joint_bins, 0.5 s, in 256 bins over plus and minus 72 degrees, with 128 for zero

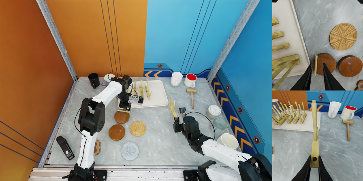R joints 24 65 17 16 12 7, 306 -205 89, 85 15 -51, 18 -98 1, 18. L joints -22 125 109 -70 14 74, 391 96 87, -3 -25 -97, -99 12 0, 28. Camera -129 51 874, 65 0 -76, 0 -100 0

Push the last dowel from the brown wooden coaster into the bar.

128 128 128 128 128 128 0 127 131 131 124 115 130 78
